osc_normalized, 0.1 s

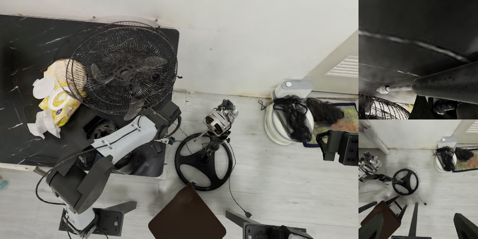R 277 -349 312, 47 3 -88, 3 -100 -2, 92. L 337 189 17, 24 45 -86, -95 30 -11, 2. Camera 134 23 820, 30 3 -95, 9 -100 0

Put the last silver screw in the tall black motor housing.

[0.000, 0.000, 0.000, 0.000, 0.000, 0.000, -1.00, 0.000, -0.048, 0.114, -0.032, -0.033, 0.017, 1.00]
